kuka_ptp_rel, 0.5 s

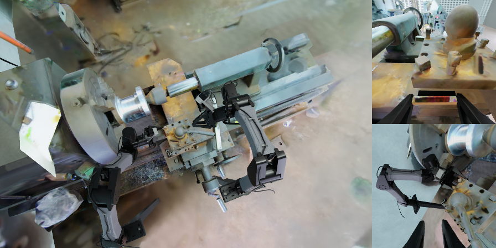R joints -7 102 85 -72 -67 -30, 347 -192 1306, 12 92 -38, 46 -39 -80, 26. L joints -25 138 72 39 62 23, 396 -36 1105, 0 -97 -23, -100 -1 2, 63. Camera 172 -91 2098, 23 -7 -97, -35 -94 -1

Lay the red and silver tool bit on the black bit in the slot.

R: GRIP(27.3)
L: PTP_REL {A1 -0.31, A2 1.28, A3 1.92, A4 -0.35, A5 -0.29, A6 -0.29}
L: GRIP(45.0)
